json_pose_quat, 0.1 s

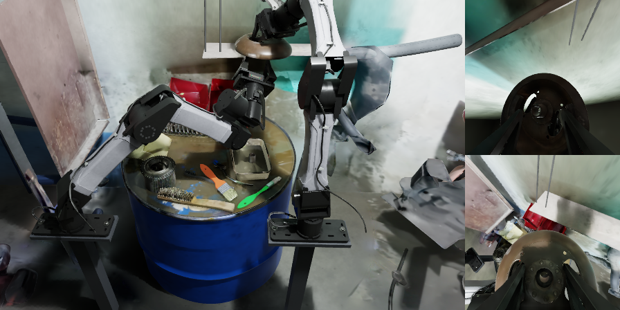R 380 -186 391, 50 51 -70, 60 -79 -15, 58. L 355 -169 327, 87 -9 49, -9 93 34, 61. Camera -614 -133 790, 77 3 -64, 3 -100 0
{"right": {"position": [0.380, -0.186, 0.391], "rotation": [0.185, -0.883, -0.266, -0.339], "gripper": 0.058}, "left": {"position": [0.355, -0.169, 0.327], "rotation": [0.854, 0.128, 0.488, 0.128], "gripper": 0.061}}

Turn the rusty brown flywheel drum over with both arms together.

{"right": {"position": [0.383, -0.185, 0.397], "rotation": [0.182, -0.877, -0.269, -0.355], "gripper": 0.040}, "left": {"position": [0.357, -0.185, 0.329], "rotation": [0.864, 0.117, 0.477, 0.114], "gripper": 0.060}}
